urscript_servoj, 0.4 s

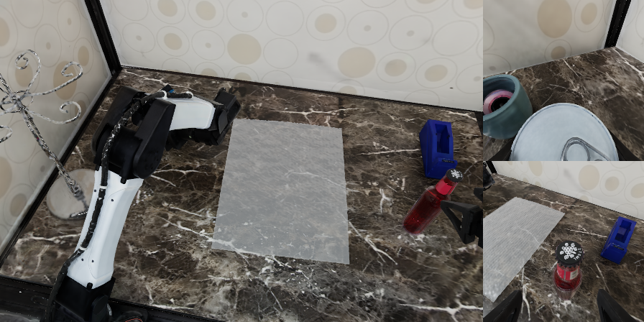R joints -34 64 43 -33 -52 -46, 290 -337 196, 74 46 -48, 52 -85 -2, 75. L joints -19 137 96 -43 -70 -81, 476 323 67, 31 89 -34, 94 -34 -5, 73. Camera -117 0 754, 60 11 -80, 19 -98 1
servoj([-0.5910, 1.1176, 0.7554, -0.5761, -0.9120, -0.8089]) # right
rq_move(55) # right
servoj([-0.3239, 2.3897, 1.6756, -0.7589, -1.2250, -1.4141]) # left
rq_move(59) # left

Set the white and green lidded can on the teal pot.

servoj([-0.5912, 1.1177, 0.7526, -0.5653, -0.9073, -0.8016]) # right
rq_move(54) # right
servoj([-0.3197, 2.0657, 1.4687, -0.4969, -1.2390, -1.1020]) # left
rq_move(170) # left
